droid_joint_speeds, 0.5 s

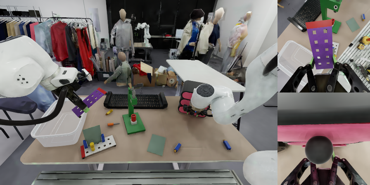R joints -50 5 51 -141 -84 164 104, 550 -389 39, 52 -24 -82, -41 -91 0, 52. L joints -24 -47 5 -158 -9 134 32, 368 256 224, 30 -30 -91, -71 -71 0, 71. Camera -118 11 589, 86 -3 -50, -2 -100 2

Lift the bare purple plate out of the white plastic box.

[0.01, 0.05, -0.01, 0.03, -0.05, -0.03, 0.03, 0.38, 0.00, 0.00, 0.00, 0.00, 0.00, 0.00, 0.00, 0.63]
